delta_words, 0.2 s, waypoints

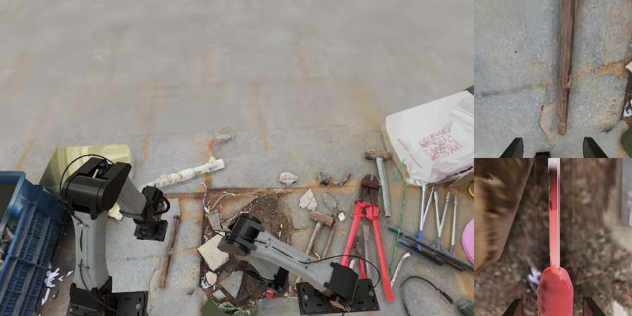R 116 1197 224, 3 99 15, 97 1 -25, 49. L -308 1043 350, 0 100 -1, 100 0 -10, 49. Camera 1201, -1 83 55, 100 1 0

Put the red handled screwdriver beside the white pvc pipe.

R right 1 down 2 tipaway 0 close 1 L right 0 tipaway 0 open 1
